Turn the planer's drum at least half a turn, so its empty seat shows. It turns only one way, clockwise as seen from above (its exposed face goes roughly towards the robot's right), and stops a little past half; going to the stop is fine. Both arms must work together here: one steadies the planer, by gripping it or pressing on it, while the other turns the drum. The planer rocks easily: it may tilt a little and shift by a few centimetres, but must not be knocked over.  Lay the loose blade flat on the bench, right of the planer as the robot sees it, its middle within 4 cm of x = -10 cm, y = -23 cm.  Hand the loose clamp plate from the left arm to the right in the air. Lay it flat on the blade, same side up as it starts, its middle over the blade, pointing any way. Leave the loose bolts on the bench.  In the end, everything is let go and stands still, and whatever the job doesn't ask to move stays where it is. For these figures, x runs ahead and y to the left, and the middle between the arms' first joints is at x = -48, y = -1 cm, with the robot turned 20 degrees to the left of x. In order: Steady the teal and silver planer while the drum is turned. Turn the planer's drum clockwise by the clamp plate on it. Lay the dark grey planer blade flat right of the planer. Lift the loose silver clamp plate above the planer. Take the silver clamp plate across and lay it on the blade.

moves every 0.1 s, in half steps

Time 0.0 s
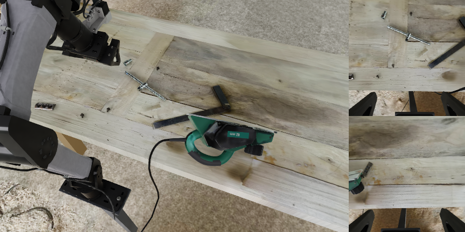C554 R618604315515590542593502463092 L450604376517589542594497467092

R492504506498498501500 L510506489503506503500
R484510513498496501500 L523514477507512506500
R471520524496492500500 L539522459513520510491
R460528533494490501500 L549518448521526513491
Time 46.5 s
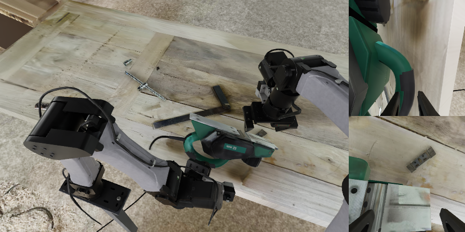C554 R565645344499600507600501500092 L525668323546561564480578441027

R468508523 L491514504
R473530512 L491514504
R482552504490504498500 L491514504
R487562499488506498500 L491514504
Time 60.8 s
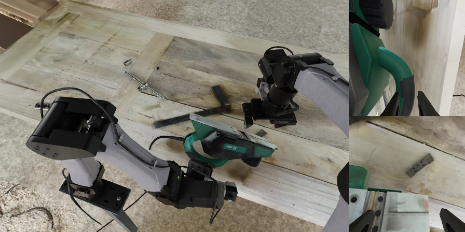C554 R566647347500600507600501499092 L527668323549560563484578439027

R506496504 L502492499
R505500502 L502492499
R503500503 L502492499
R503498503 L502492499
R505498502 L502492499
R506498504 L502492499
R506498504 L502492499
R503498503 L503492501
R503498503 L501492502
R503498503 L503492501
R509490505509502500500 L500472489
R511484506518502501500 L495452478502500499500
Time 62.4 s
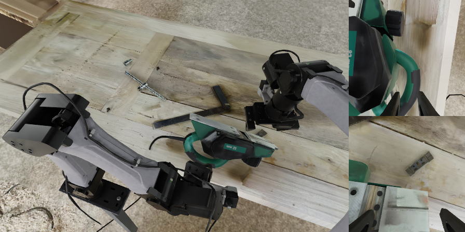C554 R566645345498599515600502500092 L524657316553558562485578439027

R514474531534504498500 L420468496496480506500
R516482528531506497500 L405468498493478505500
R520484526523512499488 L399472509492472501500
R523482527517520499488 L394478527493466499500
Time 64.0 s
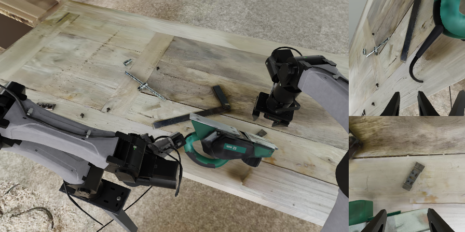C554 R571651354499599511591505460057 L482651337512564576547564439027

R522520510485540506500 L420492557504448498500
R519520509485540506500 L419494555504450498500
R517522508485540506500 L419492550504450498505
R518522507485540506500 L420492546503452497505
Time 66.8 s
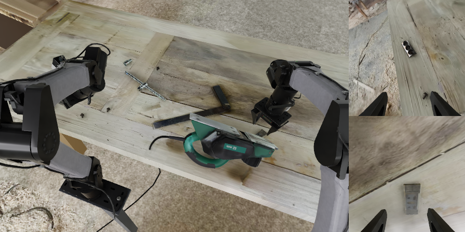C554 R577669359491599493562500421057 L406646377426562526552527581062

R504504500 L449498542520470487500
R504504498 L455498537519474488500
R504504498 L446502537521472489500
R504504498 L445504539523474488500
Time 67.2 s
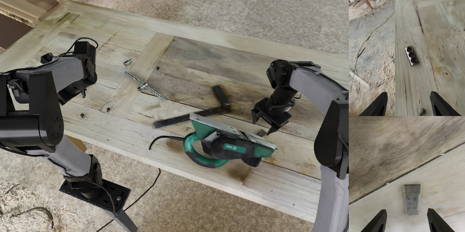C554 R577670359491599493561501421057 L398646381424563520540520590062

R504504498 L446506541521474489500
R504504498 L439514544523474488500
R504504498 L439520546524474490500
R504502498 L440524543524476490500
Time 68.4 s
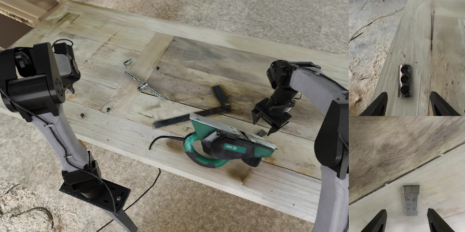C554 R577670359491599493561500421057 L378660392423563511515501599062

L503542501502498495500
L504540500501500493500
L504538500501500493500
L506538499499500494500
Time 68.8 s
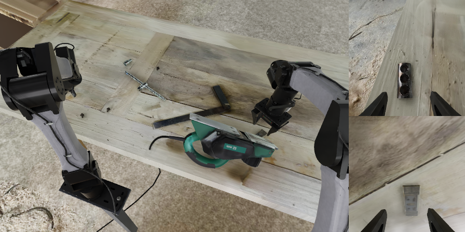C554 R577670359491599493561500421057 L378663392423563512515500599062

L506538499499500494500
L506536499499500494500
L506528499499500494500
L506522499499500494500
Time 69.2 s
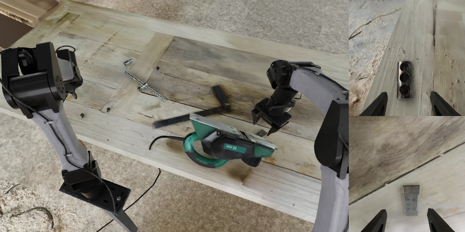C554 R577670359491599493561500421057 L378665391423563512515500599062

L506520499499500494500
L506520499499500494500
L506520499499500494500
L507522497499500494500
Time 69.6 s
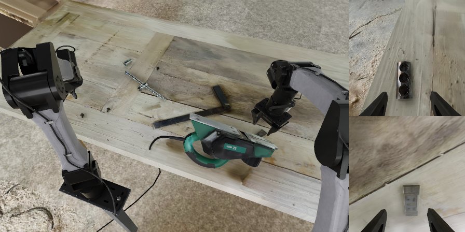C554 R577670359491599493561500421057 L378665392423563512515500599062

L507522497497500493500
L507520497497500493500
L506520499499500492500
L506520499497500493500
L506520499497500493500
L506520499499500492500
L506520499499500492500
R500514496500498500500 L494532496497498493500
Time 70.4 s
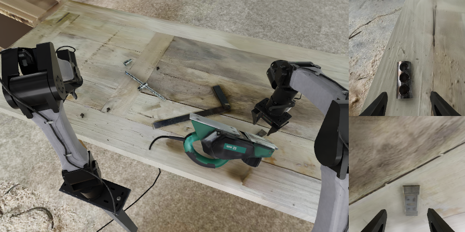C554 R577670359491599493561500421057 L378665392423563512515500599062

R500526491 L484540494498498495500
R500526491 L483542492498498495500
R501516497503496501500 L483542492499498494500
R501506506507496501500 L487538495499500492500
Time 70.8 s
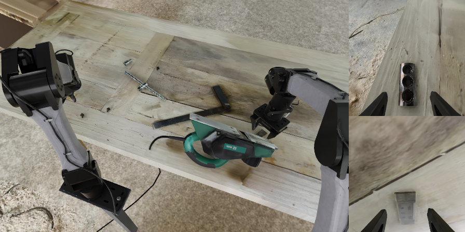C554 R577675356491599491561498421057 L375669390423563510513499599062

R501504506505496502500 L488538498499500492500
R501500506504496500500 L492534497497502493500
R501500506504496500500 L497534499497502493500
R500504504 L502536499497502493500
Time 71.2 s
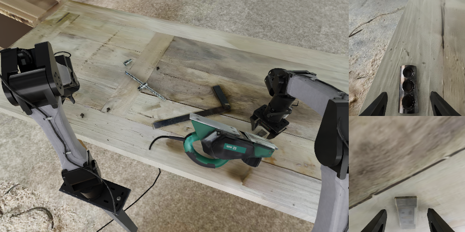C554 R577677357491599492561499421057 L373671390423563510512499599062

R500504504 L504534498495502493500
R500506504 L503536497495502493500
R500510504 L503538497495502493500
R500512504 L503534497497502493500
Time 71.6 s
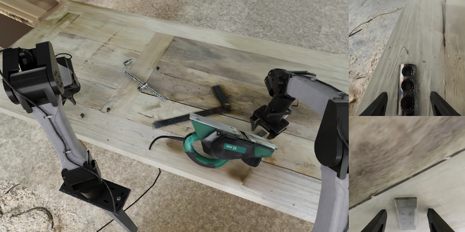C554 R577677357491599492561499421057 L373673390423563510512499599062

R502512504 L503530497497502493500
R501510502 L503524497497502493500
R501510502 L503522497497502493500
R501510502 L505522496495502493500
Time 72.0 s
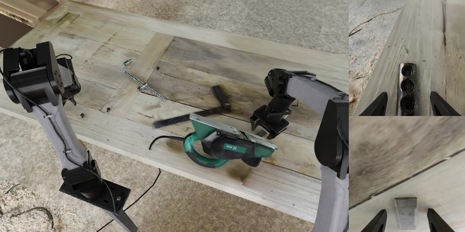C554 R577677357491599492561499421057 L373674391423563510512499599062

R500510500 L505522496495502493500
R501510502 L505522496495502493500
R501510502 L504522494495502493500
R501510502 L504522494495502493500
R501510502 L503520497495502493500
R501510502 L503518497498502495500
R501510502 L503518497498502495500
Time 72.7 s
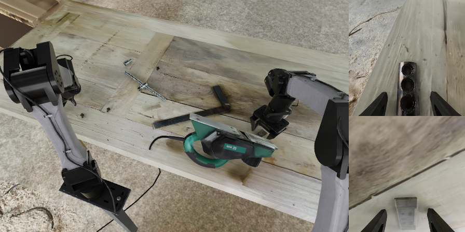C554 R577677357491599492561499421057 L373674390423563510512499599062

R501510502 L503516497498502495500
R501510502 L501516497496502495500
R500510500 L501514497496502495500
R500510500 L501514497
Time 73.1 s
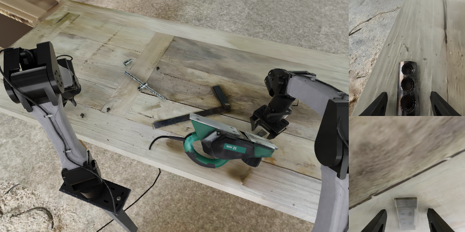C554 R577677357491599492561499421057 L373675390423564510513499599062

R500510500 L501514497
R500510500 L501514497
R500510500 L501514497
R500510500 L501512497
R500510500 L502508499
R500510500 L502504499
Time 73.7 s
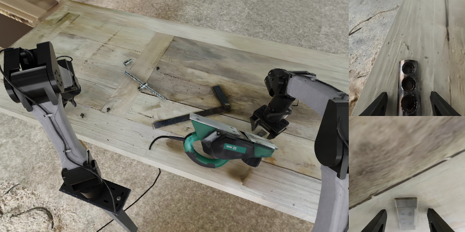C554 R577677357491599492561499421057 L373676390424564510513500599062

R500510500 L502504499
R500510500 L502504499
R500510500 L502504499
R500510500 L502504499
R500510500 L502504499
R500510500 L502504499
R500510500 L502504499
R500510500 L502504499
R500510500 L502504499
R500508500 L502506499
R500508500 L502506499
R500508500501498502460 L502506499499500498460
R500508500501498502460 L502506499499500498460
R500508500500498500462 L503506501501500497460
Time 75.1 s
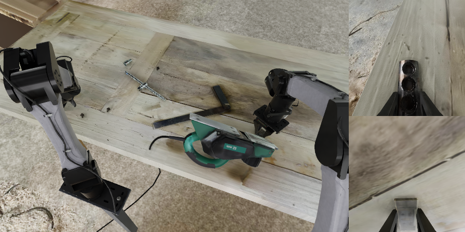C554 R577677357491599492561500421027 L373676390424564510513501599032

R500508500500498500474 L503506501501500497469
R500508500500498500474 L503504501501500497469
R498508501500498500474 L503504501501500497469
R500508500 L503504501
R500508500 L503504501
R500508500 L503504501
R500508500 L503504501
R500508500 L502504499
R500508500 L502504499
R500508500 L502504499
R500508500 L502504499
R500508500 L502504499
R500508500 L502504499
R500508500 L502504499
R500508500 L502504499
R498508501 L502504499
R505494502 L502480499
R510480502 L502456499
R530468500502494499490 L503428501
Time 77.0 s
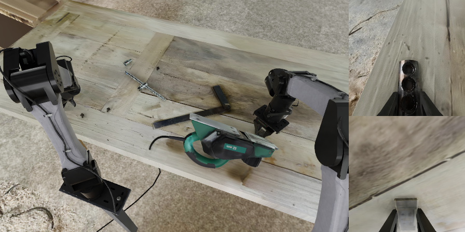C554 R577677357490599492561500421027 L373676390425566509513501599032

R550454495502492499490 L503402501
R572442484502490499490 L513382501502504505490
R578432475502486499490 L520368502507504512490
R553432477503486501490 L518388501506504513490
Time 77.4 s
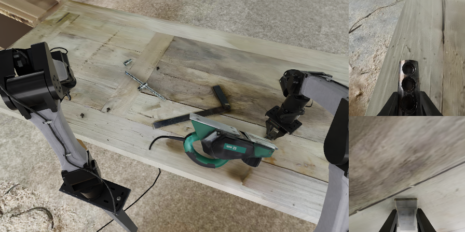C554 R589676355491599491562499421027 L376666389428569510515501599032

R540426467504478500490 L539404498506510515490
R532426458504472500490 L557418495507514516490
R533428446503466501490 L576418489510520518490
R526436454503472501490 L556428484508514518490
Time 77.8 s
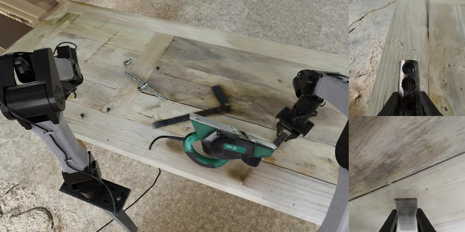C554 R595673351491599491569500428027 L386660389429568519525499597032

R531442447503470501490 L553430481508512518490
R532444438503468501490 L555432480509512520490
R535444430504462500490 L568430475510514522490
R530444450506468499490 L552432479510510522490
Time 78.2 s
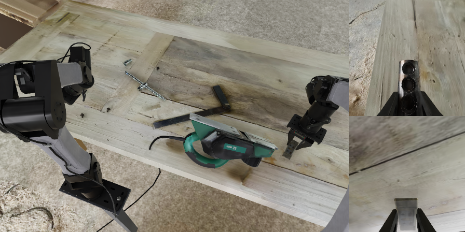C554 R600671341491599488577499436027 L398656388432567529536497593032

R529446452508466499490 L547430477512508523490
R531450451508464499490 L548432475512508523490
R536452438506462499490 L561430469510512524490
R532452458510468498490 L546434476512508523490
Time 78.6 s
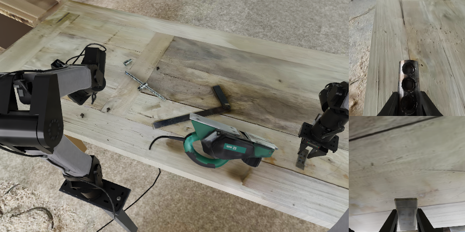C554 R606669332492599486585500447027 L410652387434565538546495589032

R528458464510468498490 L541434473512506523490
R524466465510468498490 L544436470512506523490
R525472463510466498490 L558432468513512525490
R526472474510474498490 L542436471514508522490
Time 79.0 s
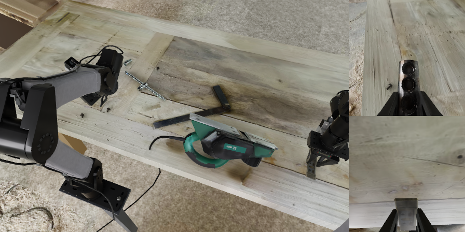C554 R609669325492598484591500458027 L422648386437562546555494583032

R520480487512480497490 L537434471514506522490
R513490494514486496490 L539434470514506522490
R512500493512490497490 L553428472517510523490
R512492497512492497490 L540426481520508520490
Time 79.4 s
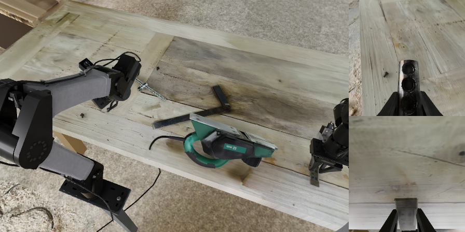C554 R611672321492598483593501462027 L433647383440560552563497577032

R513492505514494496490 L537416486523506518490
R510496509514494496490 L542414486526508519490
R509504505513496494490 L559410485526514519490
R508496508511496495490 L543420488523510518490
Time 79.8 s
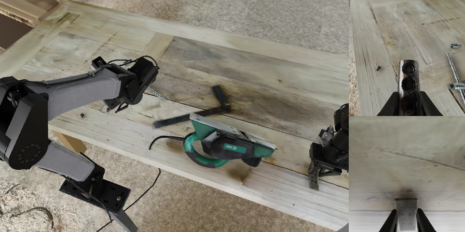C554 R612676320492599485593501463027 L445642381444557560570494571032

R509492511511496495490 L538424488521508519490
R509488516511496495490 L542428486520510522490
R509492516511496495490 L557424486520516522490
R508492514511496495490 L543428488521512519490
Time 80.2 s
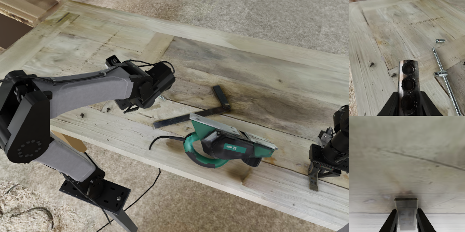C554 R612677319493599485593501463027 L456638379449555566576494564032

R507498512509496496490 L538428488523512518490
R507502512510496498490 L544430485524514520490
R507506512509496496490 L563426484525518522490
R507506512509498496490 L545430489523514518490
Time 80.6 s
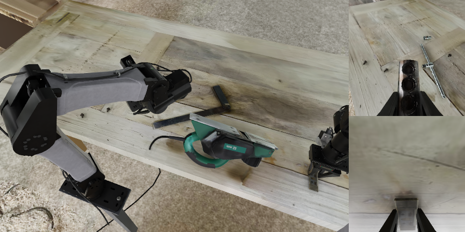C554 R612677319493599486593501464027 L467635376454552572582494557032

R507506512507498497490 L543428488523516518490
R507506512507498497490 L544428485522518521490
R507506512507498497490 L563426484523524523490
R507506512507498497490 L549432487522520521490
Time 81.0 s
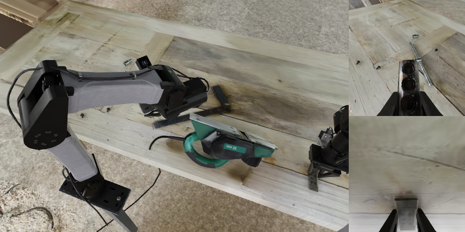C554 R612677319493599486593501464027 L478632373459549577587496549032

R507506512507498497490 L546432486522522521490
R507506512507498497490 L550430485520524522490
R507506512507498497490 L566428482521530523490
R507506512507498497490 L553434486520526522490
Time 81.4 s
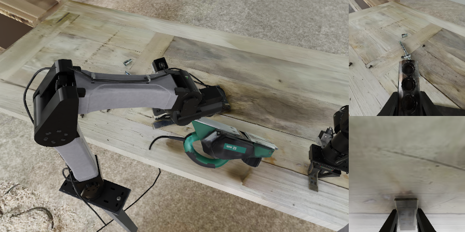C554 R612677319493599486593501464027 L489630369467548581592498539032

R507506512507498497520 L550436485520526522490
R507506512507498497520 L554434483519528524490
R507506512507498497518 L571432478520532526490
R500500500500500500500 L500500500500500500490
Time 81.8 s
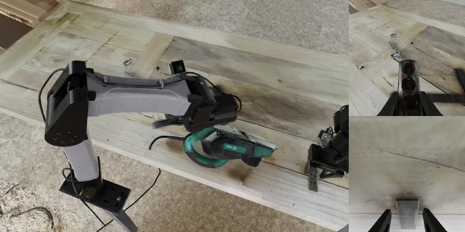C554 R612677320493599487593502464045 L499628366475547585596501528032

R500500500 L500500500500500500490
L486496504
L506474499508504499490
L508470499513506499490
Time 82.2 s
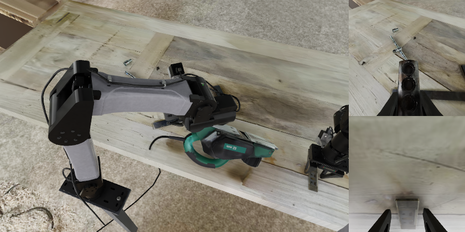C554 R612677320493599486593502464046 L497632366471551581595503531032

L507468501513506499490
L507468501513506499490
L505466502513506499490
L505466502513506499490
L505466502513506501490
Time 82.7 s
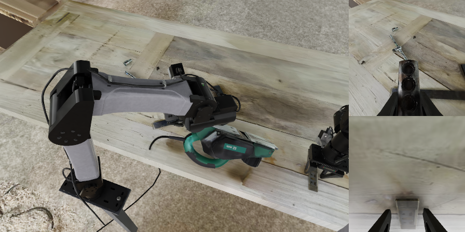C554 R612677320493599486593502464046 L498632366472552581595503531032

R501486502 L520450496515504500490
R500472500 L534432492515506500490
R501454502 L547420488514510503490
R501436502 L544418485515514509490
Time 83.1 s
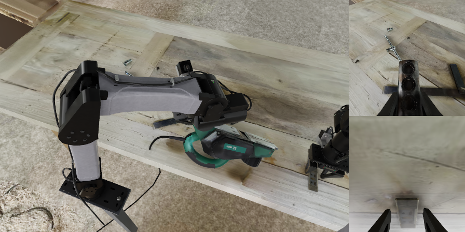C554 R612676320493599486593502464046 L505628365476552582595498530032

R502424505503502501500 L535426489518526516490
R502418504503504501500 L530434494520536522490
R499422503505514507500 L530436500524546525490
R499424503508522509500 L539428505530550518490
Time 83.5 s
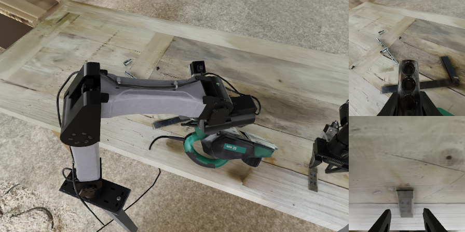C554 R614670322493599486592501462046 L511628363484551584599507515032

R497428503512530512505 L548414505533552512490
R492428506516534517505 L559406505536552508490
R488426512521534517505 L569406498536552508490
R486422519521536517500 L576410493535550506490
